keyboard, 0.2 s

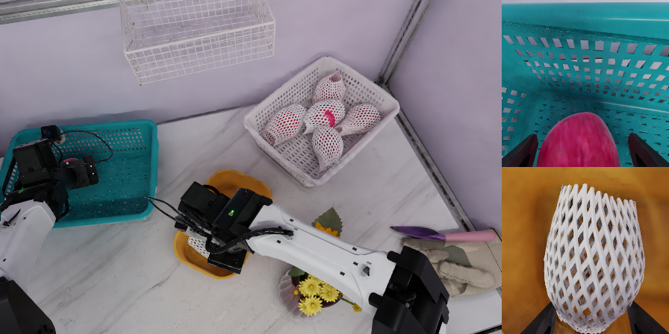R -40 694 182, -9 99 10, 29 -7 95, 69. L -447 707 379, -28 70 65, 95 12 28, 88. Camera 759, 0 88 48, 100 0 0

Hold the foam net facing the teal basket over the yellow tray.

R> d7 r20 s3 k1 e1 l1 L> d5 r18 s6 k1 e1 l1
